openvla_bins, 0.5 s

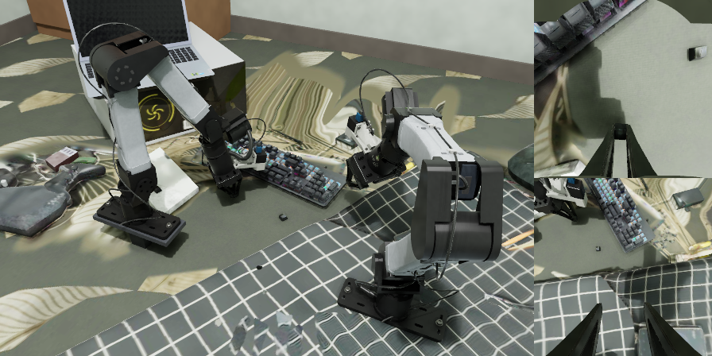R 204 0 989, -24 36 90, 89 -28 35, 55. L -89 36 1216, 25 71 66, 35 57 -75, 16. Camera 822, 0 -78 -62

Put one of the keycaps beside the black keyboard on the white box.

128 128 128 128 128 128 155 84 102 132 128 112 114 4
